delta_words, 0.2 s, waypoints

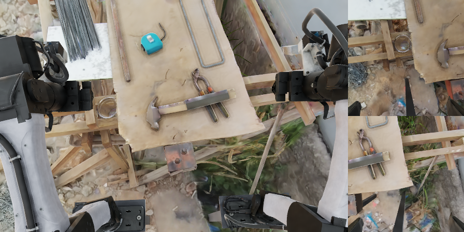R 287 555 307, -2 89 46, 100 1 3, 92. L -259 553 285, 0 89 46, 100 -1 3, 92. Camera 872, -1 92 39, 100 1 0

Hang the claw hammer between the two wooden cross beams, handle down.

R left 10 down 7 away 3 ccw 4
